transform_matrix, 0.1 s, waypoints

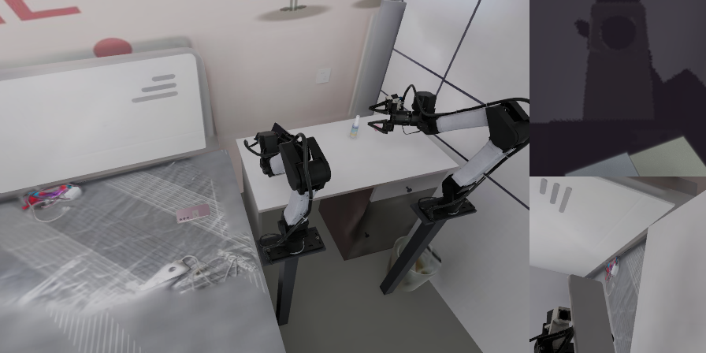R 364 -139 401, 59 78 -17, 16 -32 -93, 92. L 358 213 332, 70 -66 -28, 1 -38 93, 75. Camera -480 538 1061, 68 -18 -71, -26 -97 0
right matrix: 0.789 0.156 0.595 0.364 -0.528 -0.325 0.785 -0.139 0.315 -0.933 -0.174 0.401; gripper: 0.092
left matrix: 0.718 0.013 0.696 0.358 0.649 -0.375 -0.662 0.213 0.252 0.927 -0.278 0.332; gripper: 0.075

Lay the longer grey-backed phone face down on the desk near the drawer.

right matrix: 0.894 0.063 0.444 0.368 -0.431 -0.149 0.890 -0.101 0.122 -0.987 -0.105 0.385
left matrix: 0.850 0.010 0.527 0.344 0.520 -0.173 -0.836 0.127 0.083 0.985 -0.152 0.353; gripper: 0.034
